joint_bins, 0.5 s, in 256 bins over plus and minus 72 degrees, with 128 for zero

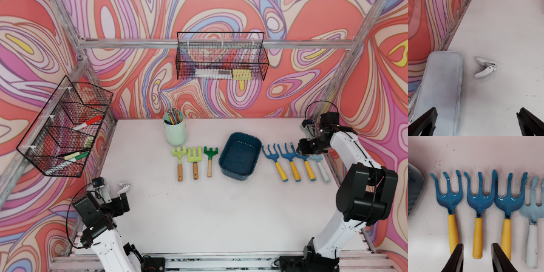R joints -12 104 85 -49 -10 -16, 423 -367 138, 40 10 -91, 10 -99 -6, 33. L joints 42 38 23 -30 19 17, 209 415 120, 71 20 -67, 27 -96 -1, 95. Camera -123 67 899, 64 -1 -77, -1 -100 0

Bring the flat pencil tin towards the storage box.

128 128 128 128 128 128 88 199 153 137 106 157 186 254
